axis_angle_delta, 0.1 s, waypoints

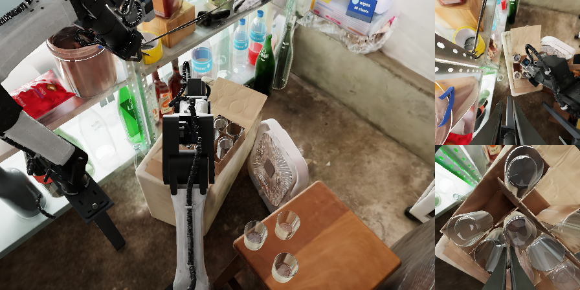R 351 174 69, 15 28 -95, 86 -51 -1, 5. L 284 294 362, 40 7 -91, 18 -98 0, 18. Camera -32 -327 960, 39 40 -83, 72 -69 0

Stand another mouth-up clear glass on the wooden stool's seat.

right position: 0.2 0.2 4.1; rotation: 0.21 -0.85 -0.48 0.6; gripper: 0.0
left position: 0.0 0.0 0.0; rotation: 0.75 0.25 0.61 0.2; gripper: 1.8
